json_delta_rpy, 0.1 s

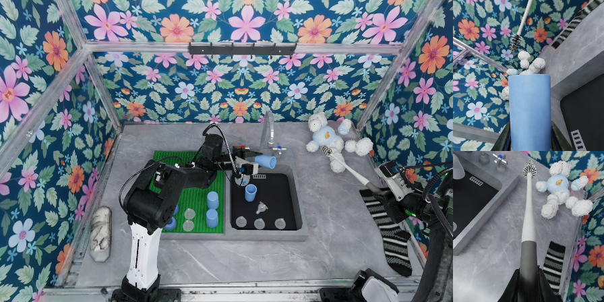R 228 -356 252, 71 16 -69, 44 -86 26, 19. L 407 -41 169, 17 -97 -15, -63 1 -78, 38. Camera -116 86 856, 63 -2 -77, -1 -100 1

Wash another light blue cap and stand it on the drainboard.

{"right": {"position": {"x": 0.0, "y": 0.3, "z": 0.6}, "rotation": {"roll": -0.3, "pitch": -0.3, "yaw": 0.3}, "grip": 0.00}, "left": {"grip": 0.29}}
